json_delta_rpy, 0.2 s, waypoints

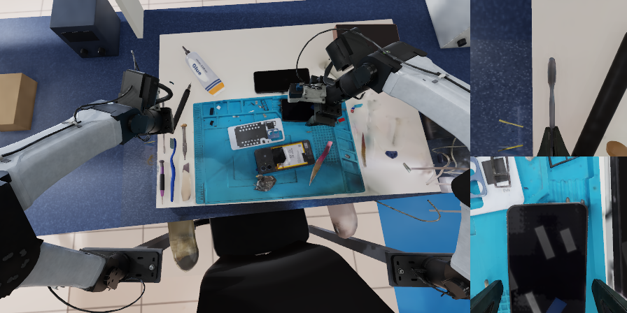R 435 -110 20, 2 34 -94, 100 -2 2, 90. L 395 322 9, 35 2 -94, 9 -100 1, 4. Camera 160 100 608, 22 1 -98, 1 -100 -1

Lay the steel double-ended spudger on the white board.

{"right": {"rotation": {"roll": 0.1, "pitch": -0.1, "yaw": 0.0}, "grip": 0.54}, "left": {"position": {"x": -3.1, "y": -0.2, "z": -2.1}, "rotation": {"roll": -0.2, "pitch": 0.5, "yaw": -0.2}, "grip": 0.19}}
